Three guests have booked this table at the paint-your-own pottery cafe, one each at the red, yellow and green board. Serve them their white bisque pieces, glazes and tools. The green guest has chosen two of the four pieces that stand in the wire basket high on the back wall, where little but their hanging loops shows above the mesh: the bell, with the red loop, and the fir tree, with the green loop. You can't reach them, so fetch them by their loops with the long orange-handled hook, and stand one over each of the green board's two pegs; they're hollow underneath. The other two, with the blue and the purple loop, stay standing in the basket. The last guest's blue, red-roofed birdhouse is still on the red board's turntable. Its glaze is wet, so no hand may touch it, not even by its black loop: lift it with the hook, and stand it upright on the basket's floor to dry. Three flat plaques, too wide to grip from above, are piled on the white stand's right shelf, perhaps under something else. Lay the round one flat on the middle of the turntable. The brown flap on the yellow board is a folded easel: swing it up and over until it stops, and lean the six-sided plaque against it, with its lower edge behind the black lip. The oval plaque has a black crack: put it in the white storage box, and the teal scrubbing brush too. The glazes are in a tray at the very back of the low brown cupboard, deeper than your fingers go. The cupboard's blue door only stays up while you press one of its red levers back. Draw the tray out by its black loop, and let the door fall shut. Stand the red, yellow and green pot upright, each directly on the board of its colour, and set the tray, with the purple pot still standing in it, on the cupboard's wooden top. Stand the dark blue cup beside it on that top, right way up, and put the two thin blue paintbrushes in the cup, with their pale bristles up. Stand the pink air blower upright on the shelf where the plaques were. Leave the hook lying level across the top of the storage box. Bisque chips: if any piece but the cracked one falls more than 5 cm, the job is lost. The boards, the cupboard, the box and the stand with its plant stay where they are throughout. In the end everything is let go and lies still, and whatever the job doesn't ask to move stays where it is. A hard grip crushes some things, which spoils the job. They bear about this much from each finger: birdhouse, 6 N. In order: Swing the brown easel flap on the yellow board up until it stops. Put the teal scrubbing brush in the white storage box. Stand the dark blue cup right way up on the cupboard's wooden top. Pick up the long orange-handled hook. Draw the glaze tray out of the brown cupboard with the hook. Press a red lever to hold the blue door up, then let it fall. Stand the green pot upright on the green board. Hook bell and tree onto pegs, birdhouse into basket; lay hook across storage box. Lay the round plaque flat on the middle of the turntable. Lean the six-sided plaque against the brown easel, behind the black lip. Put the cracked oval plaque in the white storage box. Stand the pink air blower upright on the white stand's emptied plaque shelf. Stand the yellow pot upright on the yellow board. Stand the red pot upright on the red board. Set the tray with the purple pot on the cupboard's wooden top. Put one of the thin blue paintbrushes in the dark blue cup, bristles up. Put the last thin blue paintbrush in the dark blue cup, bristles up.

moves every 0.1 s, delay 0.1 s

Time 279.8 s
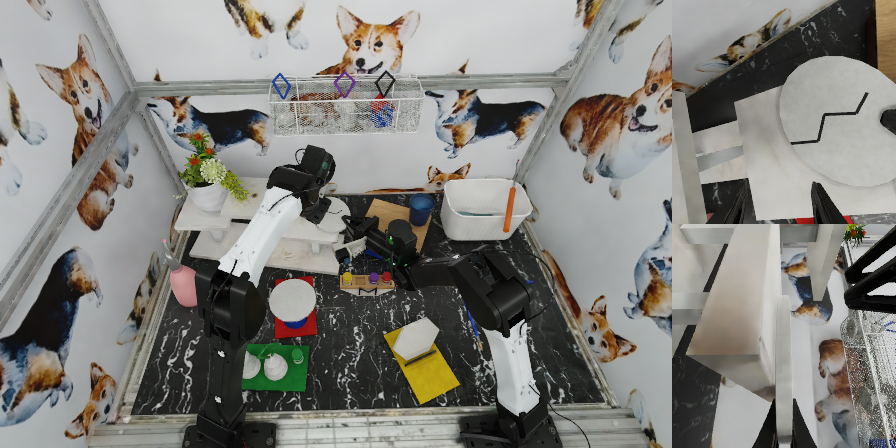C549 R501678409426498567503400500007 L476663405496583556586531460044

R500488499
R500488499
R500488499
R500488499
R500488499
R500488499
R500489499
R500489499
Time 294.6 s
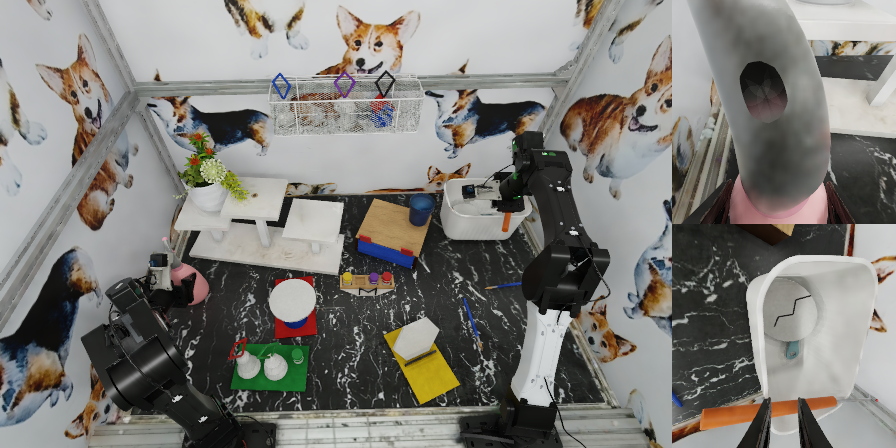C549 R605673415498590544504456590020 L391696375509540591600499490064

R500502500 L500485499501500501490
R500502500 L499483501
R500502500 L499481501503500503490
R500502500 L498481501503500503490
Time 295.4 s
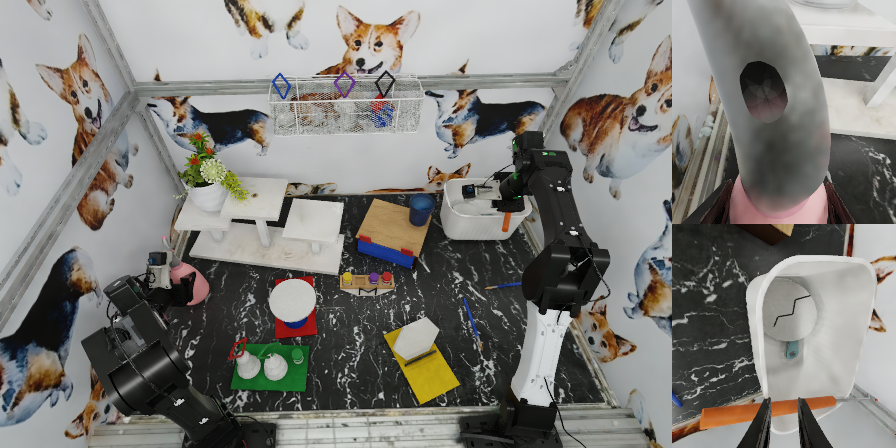C549 R605673415498590544504456590020 L391694375510541591600497491064

R500502500 L499486501503501503490
R500502500 L500487500503500502490
R500502500 L500490500
R500502500 L500496500
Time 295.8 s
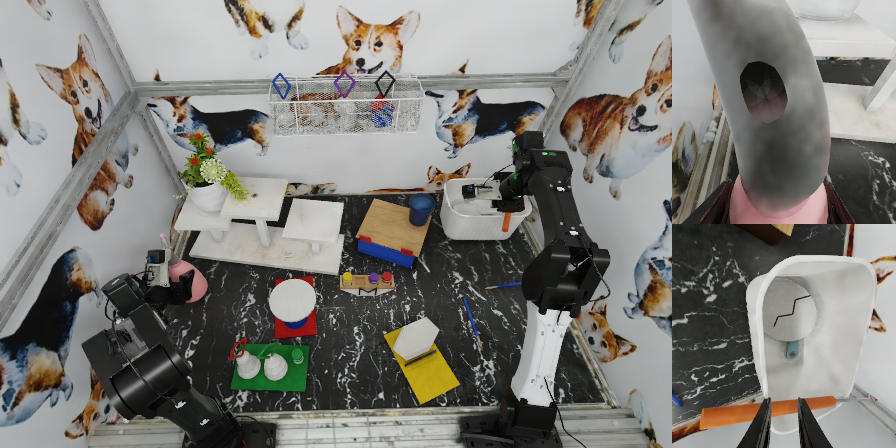C549 R605673415498590544504456590020 L391691375509539592600500491064

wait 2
R500502500
R500502500
R488504497498498502500 L506503498497499498490
R477506493496497504500 L512505496495498496490
R466509488493496506500 L524499496494498495490
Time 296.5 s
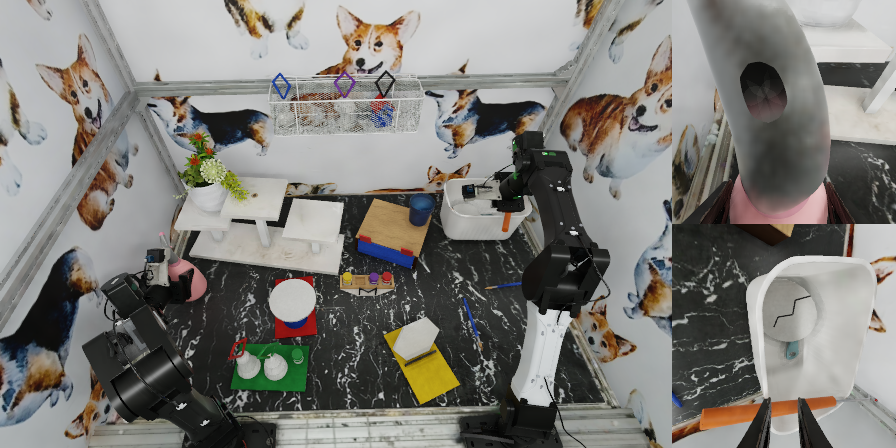C549 R604673415497590544504456590020 L391691376509539592600499490064

R455509485492495507500 L533493496493498495490
R453507484492495507500 L535493495493497495490
R454508482492495507509 L535495494492497495490
R455506481492496507509 L533498493492496495490
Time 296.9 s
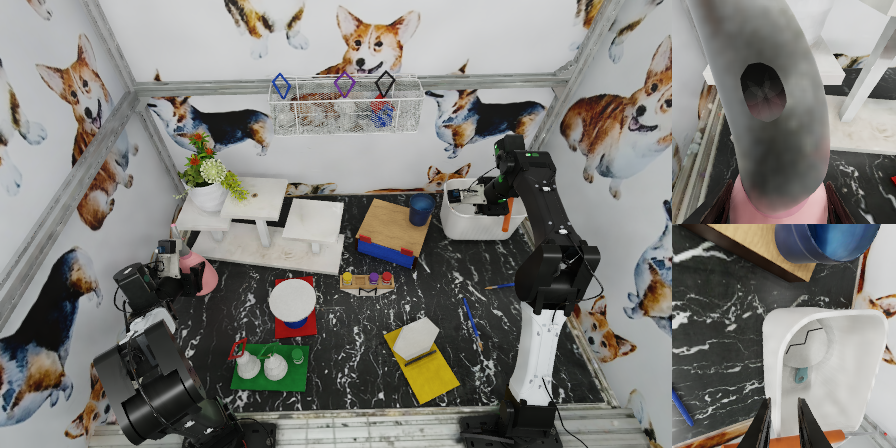C549 R592676412490592538500462593022 L402683377512539591599498488064

R455505480492496507505 L534498493491496495490
R467499484495498506500 L522503493492496496490
R467499484495498506507 L522502494493496497490
R465500483494498506507 L523499495493496497490
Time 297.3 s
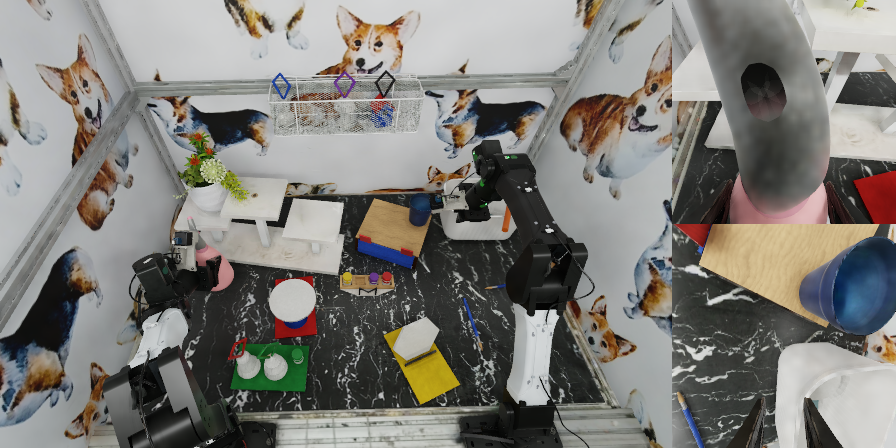C549 R580680409483594530496469595030 L413678377514542590599495487064

R458500481493497507500 L531491496494497498490
R465499483495497506500 L522491497496497499490
R465502482494497506506 L518488498497495499490
R465505482493497506506 L520487499497495499490
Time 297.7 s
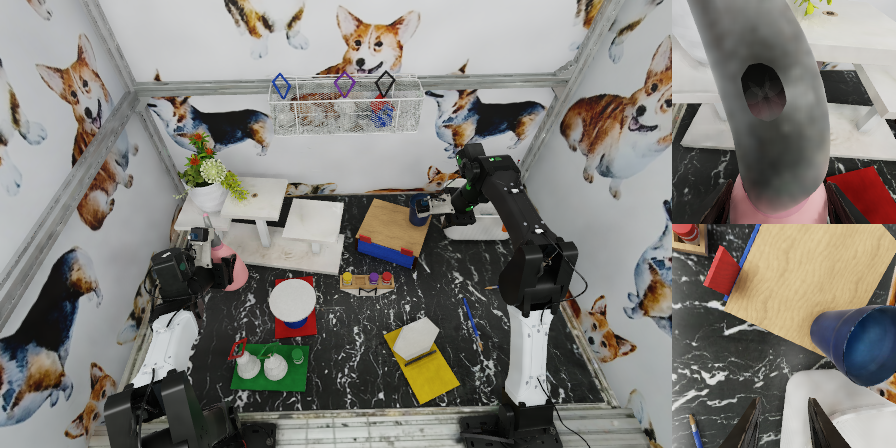C549 R569681405477594524493473596036 L423675376516544588599493485064

R460504481492497506500 L527483499497496499490
R466503484494497505500 L519485500498496500490
R464505483493497505507 L517484500498495500490
R464508483492497506507 L519485500497495500490
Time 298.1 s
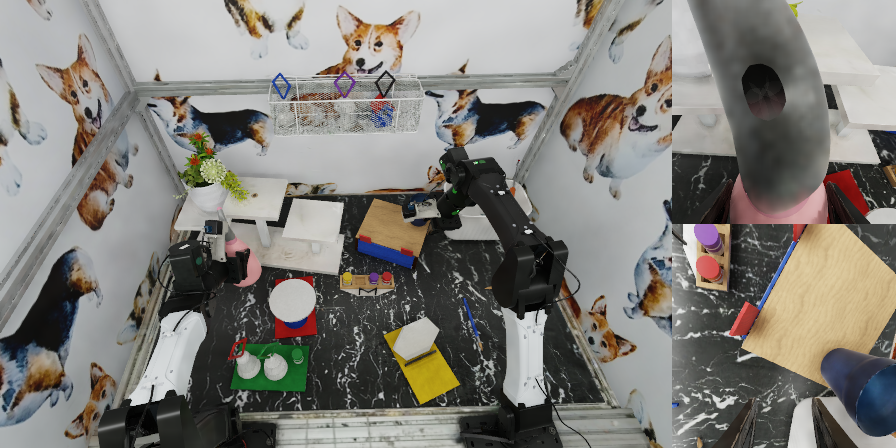C549 R557682401471594519489477597043 L433669376517545588599492485064

R459511480491497506500 L529482499497496500490
R467510483492497505500 L518484499499496500490
R466509483492497505500 L516485500499495500490
R464509485492497506500 L518487502498495500490
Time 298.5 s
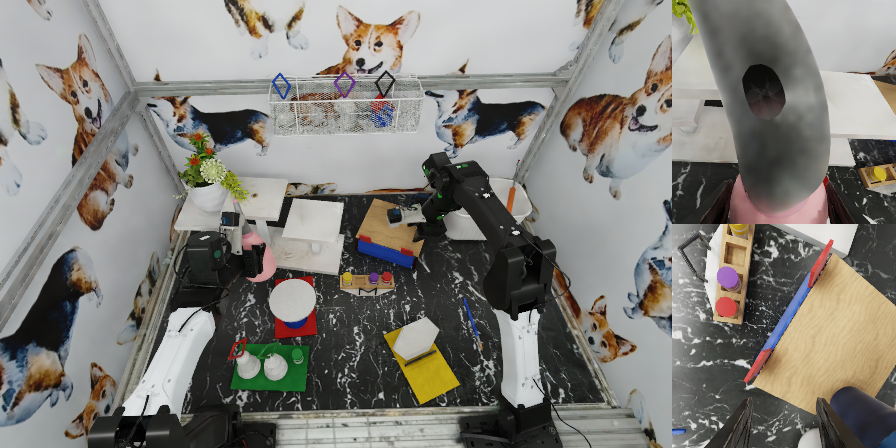C549 R547684398466593513486481597046 L444664376520545587598491482064

R459510484492497507500 L528483503498496500490
R466506486494497506500 L519487503498496500490
R465503486495497506500 L515489506498495501490
R465503487495497506500 L517491507497494501490
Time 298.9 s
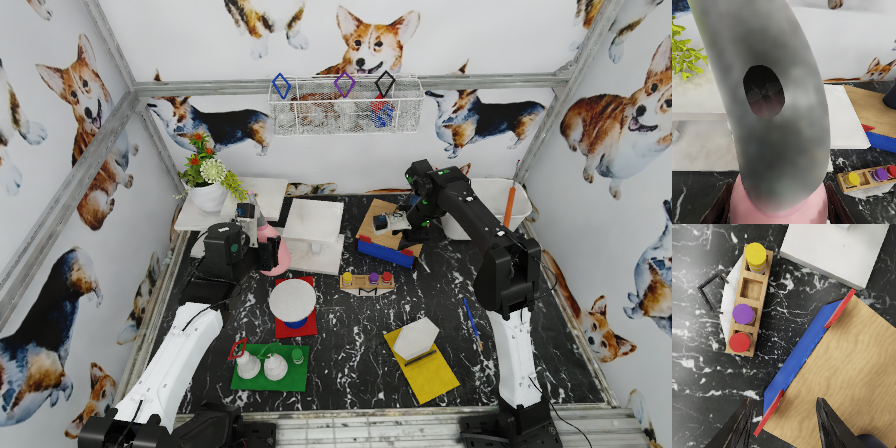C549 R537688394462592505482487597046 L454658377523544587597490480064

R460507486494496507500 L526487509498496501490
R465506488495497506500 L520488507499496501490
R467505489496497506500 L515488512500495502490
R470504490496498506500 L516488517501495502490
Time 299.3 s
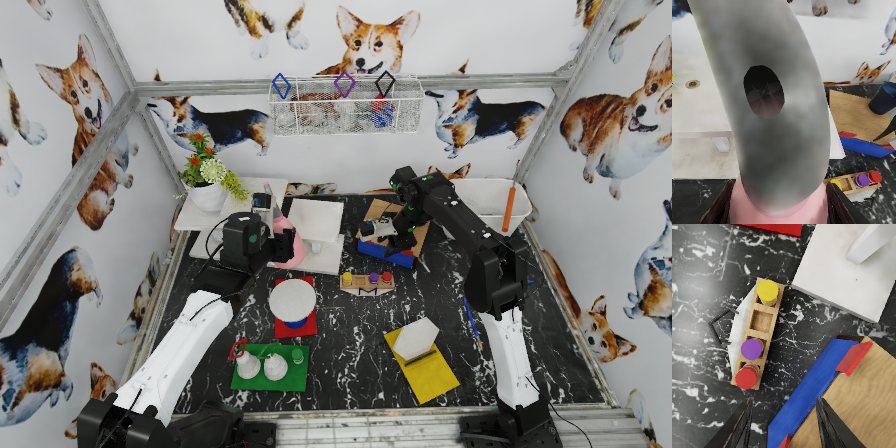C549 R527692390458591499477490597046 L463652378524544586597489478064

R468507489496497506500 L523485522501496503490
R472507490496497505500 L519488518501497502490
R475507490496497504500 L513488524503496503490
R479507491496498504500 L510489530504495503490
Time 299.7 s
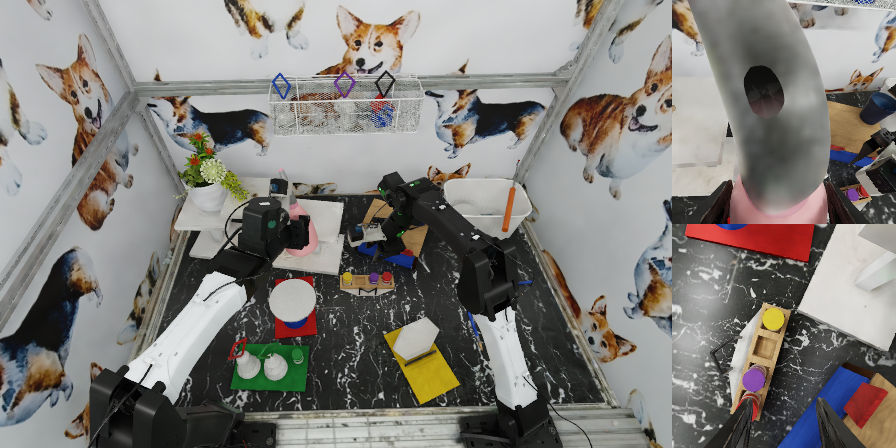C549 R519695387454589495474492596046 L472647384525543587597490477064

R479507492496498504500 L514487538505495504490
R482505493496498504500 L512489532505496504490
R482507492496498503500 L508491534506496504490
R482507493496498503500 L505493538507495505490
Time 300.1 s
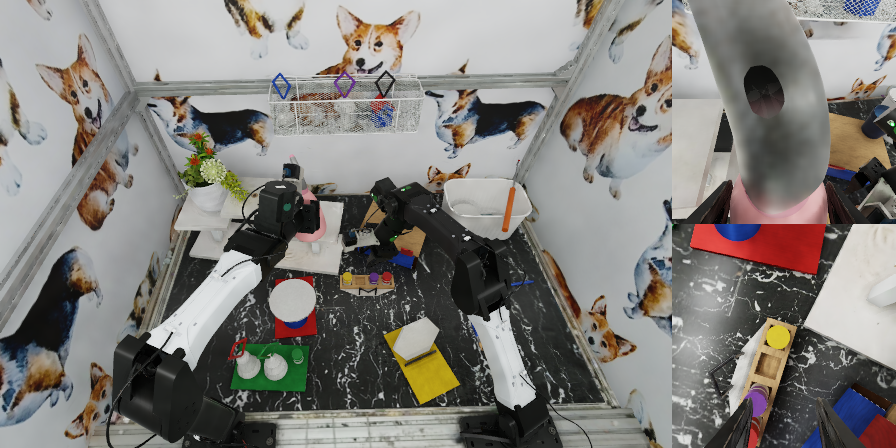C549 R515698385453588490471495596046 L477645393523542588597492478064

R483505493497498503500 L504494538507495505490
R485505494497499503500 L503503536506495505490
R488505494497499503500 L501509532505495505490
R491503495497500503500 L500515525504495505490
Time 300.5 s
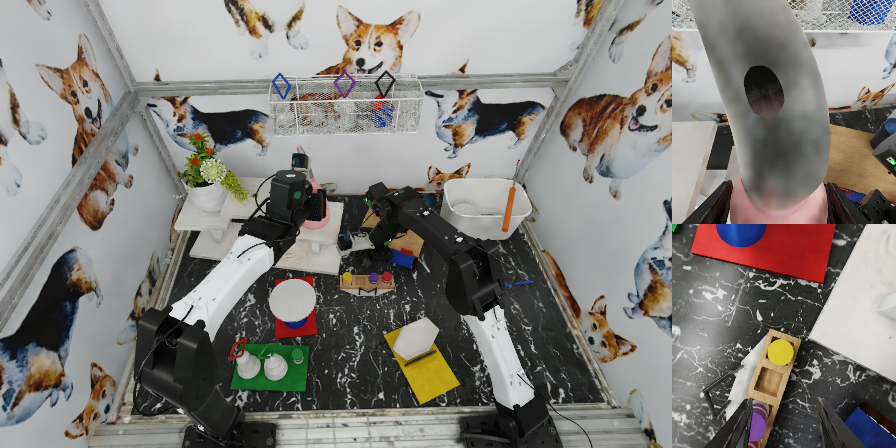C549 R512701384452587488469497595046 L480646403520540589598496480064

R493503495497500502500 L498517518503496504490
R494503494497500501500 L497515510503496504490
R495503494496500501500 L496516506502497503490
R495503494496500500500 L496521505501497504490
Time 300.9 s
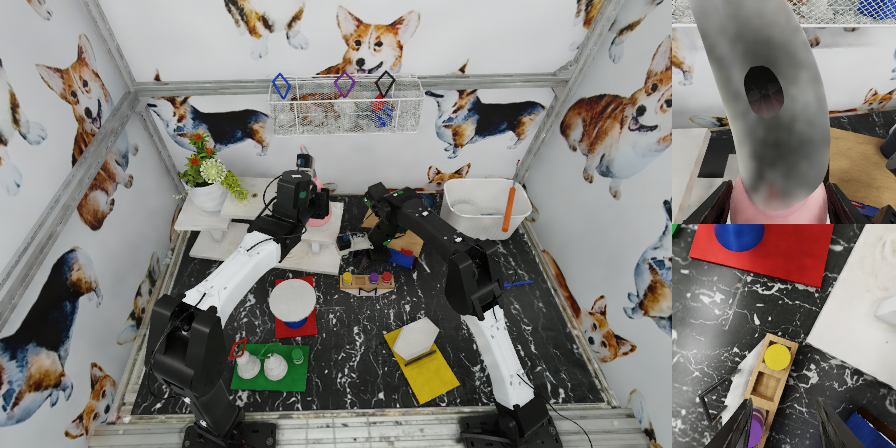C549 R511701385450586488469496595046 L480649407519538590598497481064

R496502494497500500500 L496521504500497504490
R496499495 L496519504500497504490
R497496496 L496519504499497504490
R499496498 L496519503499497504490
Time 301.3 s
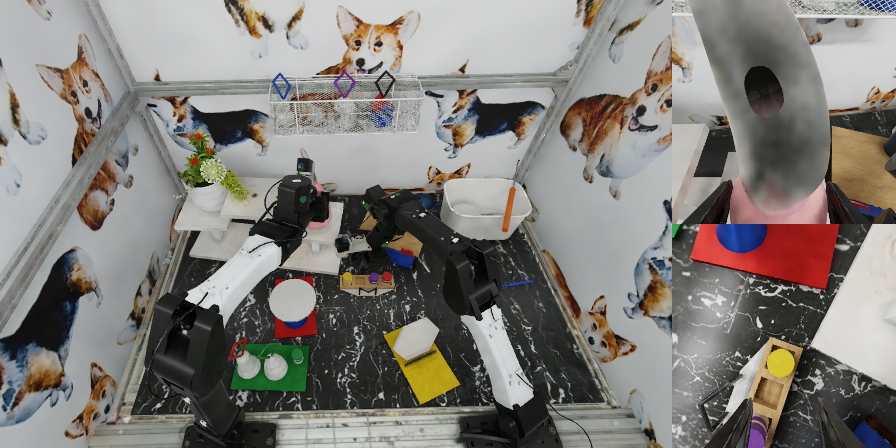C549 R509703383451586485469499595046 L480652407519538591598497481064

R501497499 L496518503499497504490
R501497500 L496517503499497504490
R501497501 L496515503499497504490
R501497501 L497514503499497504490
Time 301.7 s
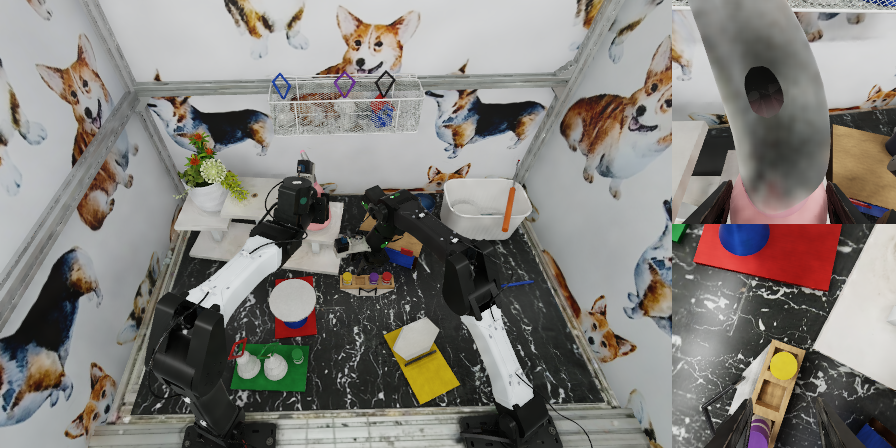C549 R509703383451586485469499595046 L480653407518538591598498481064

R501497501 L496513503499497504490
R500497501 L497511502499498503490
R500497501 L499504501500499501528
R500497501 L500500499500500500528
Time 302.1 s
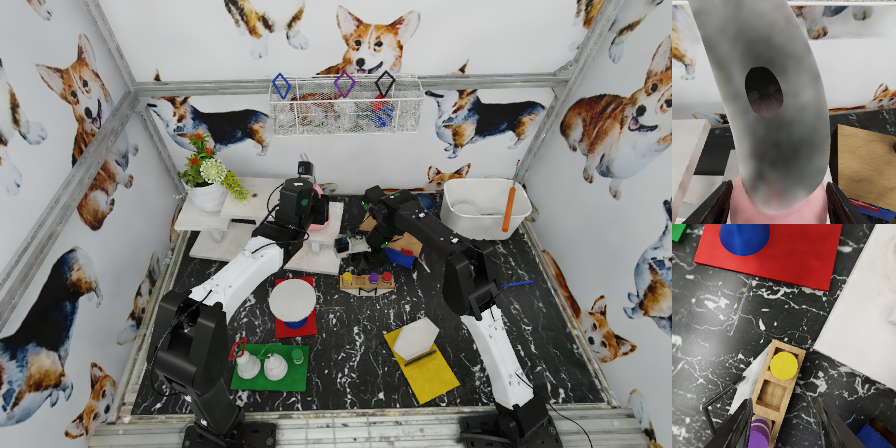C549 R509703383451586485469499595046 L479655408516538591599500483065

R500497501 L500501499499500500524
R500497501 L500502499
R500497501 L500503498
R500497501 L500503498
R500497501 L500503498
R500498501 L500503498
L500503498
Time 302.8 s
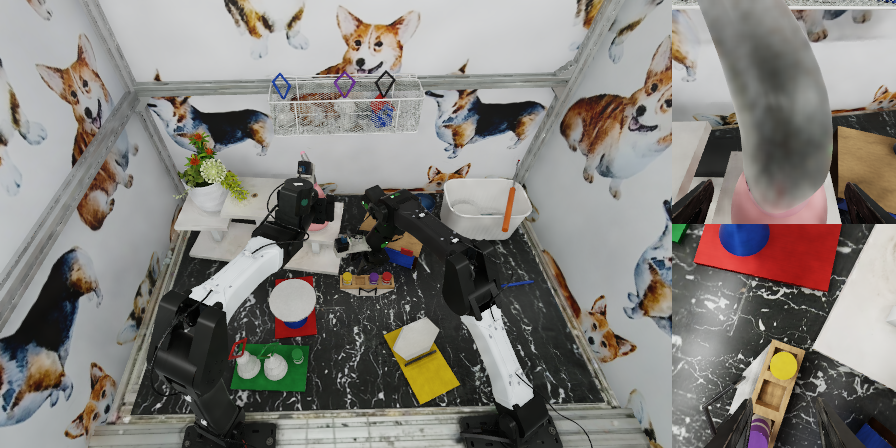C549 R509703383451586485469499595046 L479654408516537591599499483090

L500503498
L500502498
L500502499
hold
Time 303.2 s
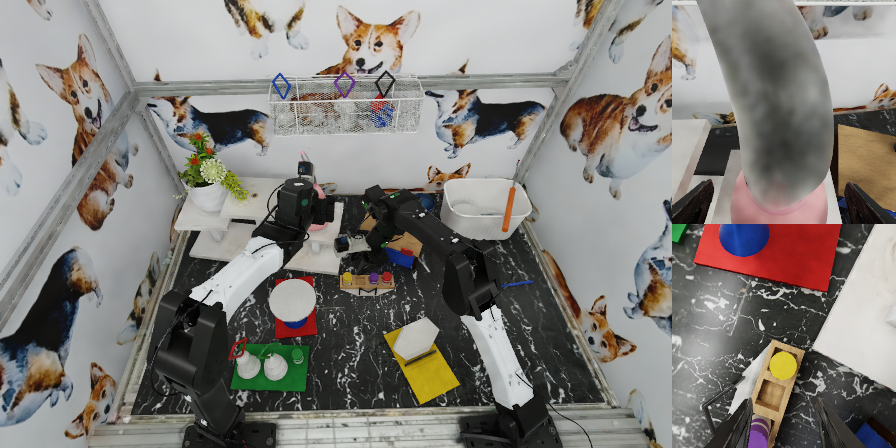C549 R509703383451586485469499595046 L479655408516538591599500483090

hold
hold
L500498500
L500498500
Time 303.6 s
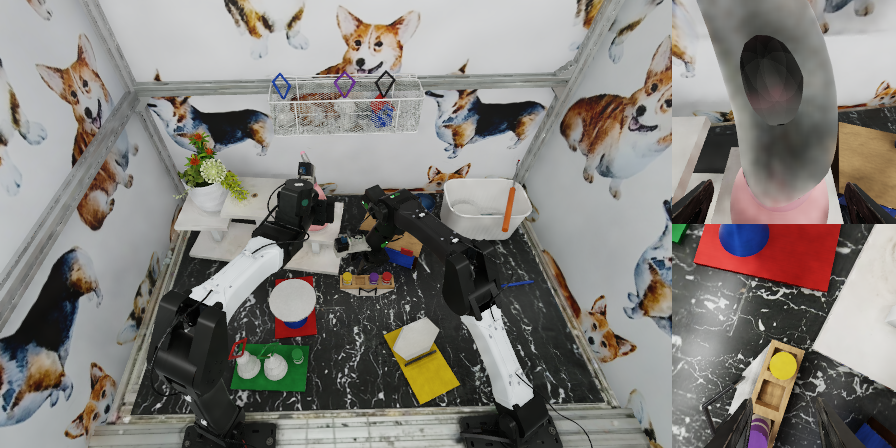C549 R509703383451586485469499595046 L479655408516539591599500483090

L498498492500499500500
L496498484499499501500
L494493471
L491485460
L491482466
R497505501 L491480469
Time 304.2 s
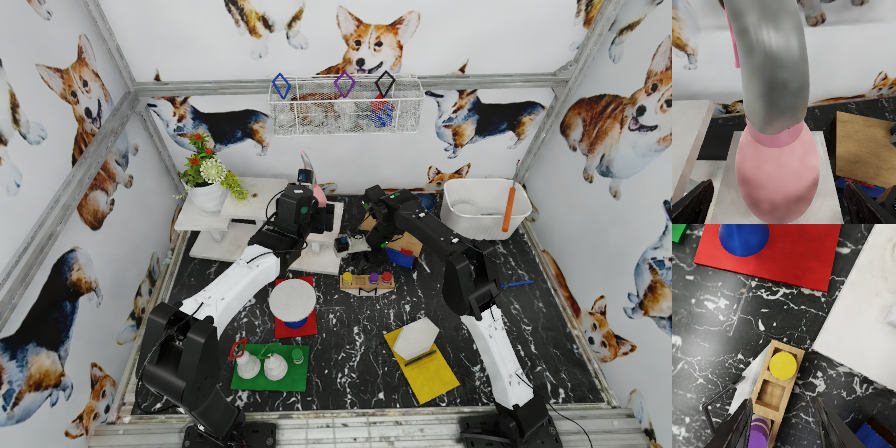C549 R509703383451586485469499595046 L479654400516541590598501482090

R493511502501501501500 L492486471
R490518501 L493494471
R487525497 L493494472
R486527493 L493493478
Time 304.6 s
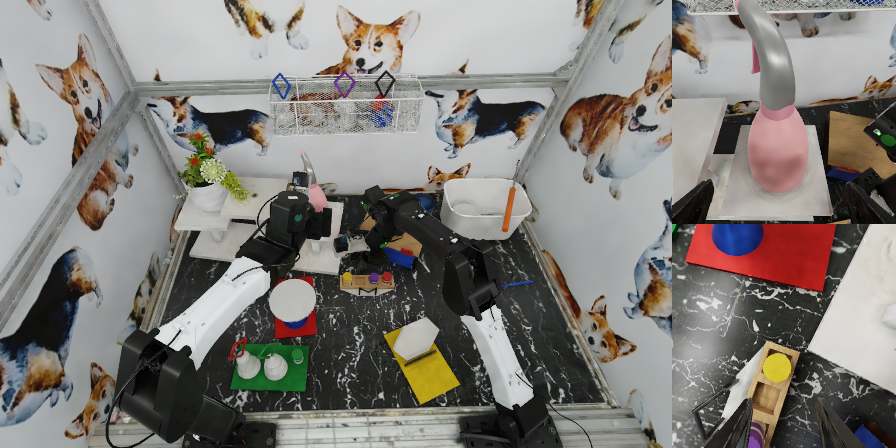C549 R508705384450585486470498595046 L478648390516539591598501482090

R485525493 L493494481500499499500
R486520495500499500500 L494496486
R489518497 L495497489
R492516497 L497497493
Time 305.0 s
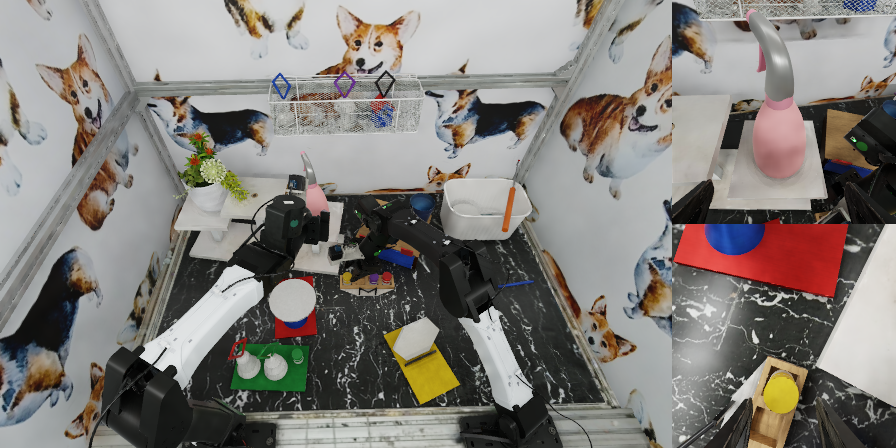C549 R504709382449585486469497595046 L477646386516539591598500482090

R494518496 L497499494
R497518494497500498500 L497498496
R498518494497500498500 L496496496
R499518494497500498500 L497496496
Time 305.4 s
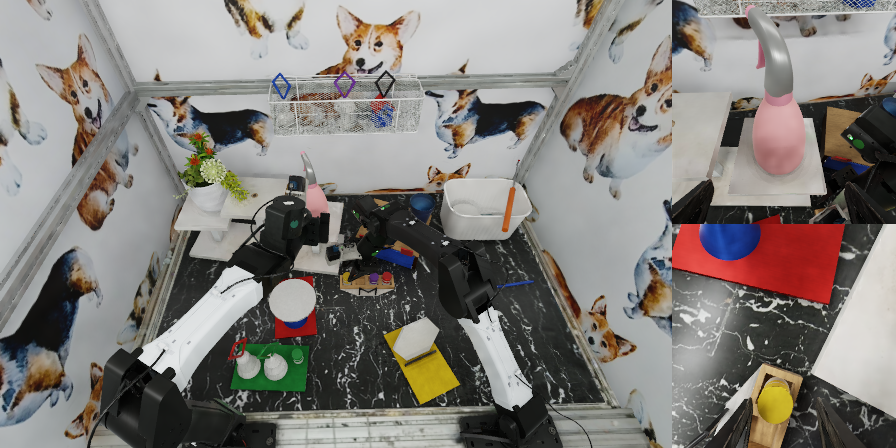C549 R503709382449585487469496595046 L477646386516540590598501482090

R499518494497500498500 L497496496
R499518494497500498500 L497496497
R499517494497500498500 L498499498
R499515495497500498460 L499502499
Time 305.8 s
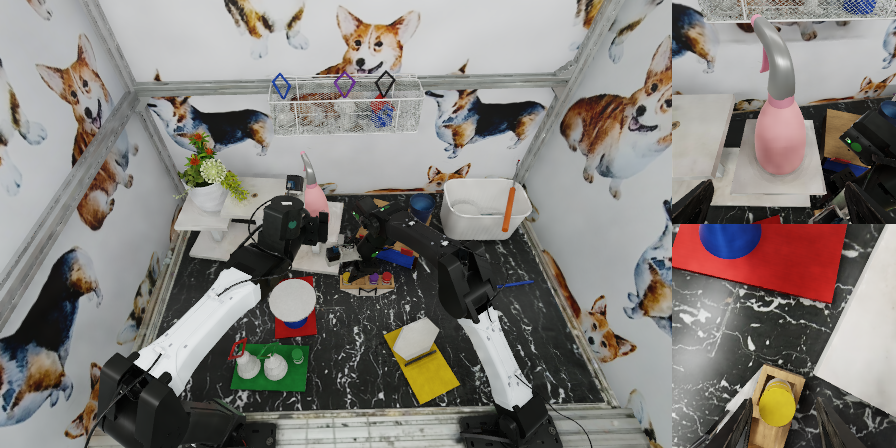C549 R503711382449585487469497595046 L476645385516539591598500483090

R500512497498500498460 L500504500
R500510498498500498474 L500503500
R501510499498500498476
R501510499498500499476
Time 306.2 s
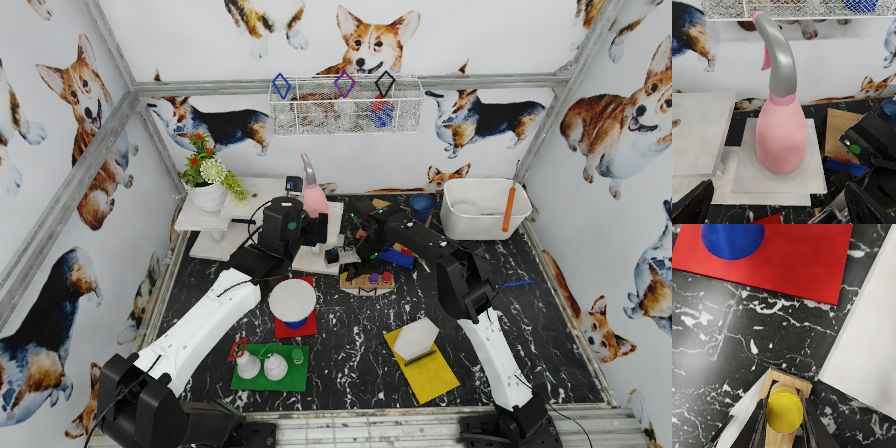C549 R503711381449585486469497595025 L476645385516539591599500483090

R501509500499500499476
R503503497498500498490
R505498494496500497490
R505497494496500497490
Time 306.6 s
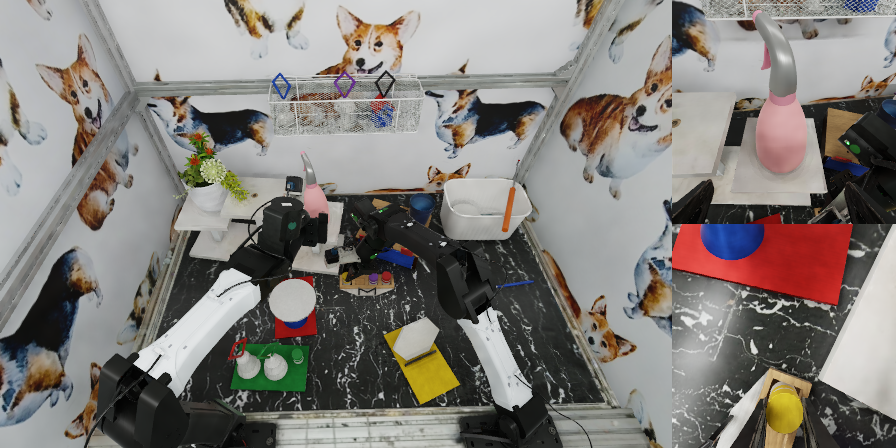C549 R503711381449585486469498595025 L476645385516539591599500483090

R504493495497500498490
R504490496
R503488496
R503485497499500499490
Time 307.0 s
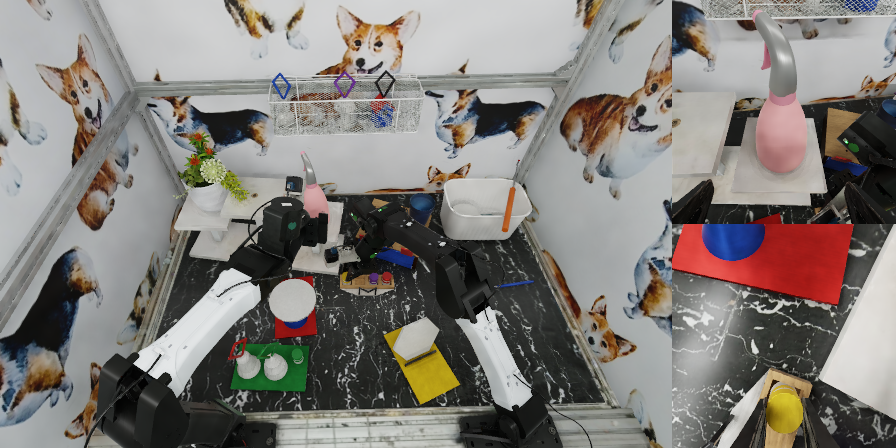C549 R503711381450585484469499595025 L476645385516539591599500483091

R503483497
R501481499501500500490
R499479502502500501490
R499480502503500502490
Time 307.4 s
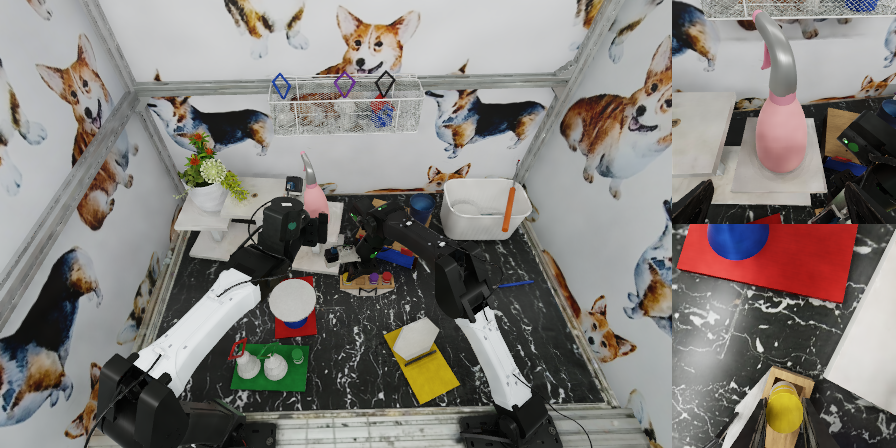C549 R503710380451586483469501595025 L476645385516539591599500483091

R499483502503500502490
R500484501
R500485501
R500484501
R500485501
R500485501
R500485501
R500485501
R500486501
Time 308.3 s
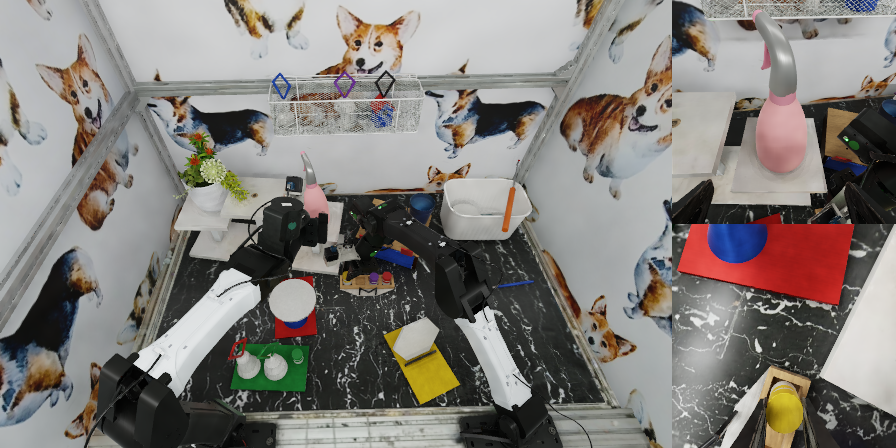C549 R503709381451586484469501595025 L476645385516539591599500483091

R500488501
R500493500
hold
R500502500
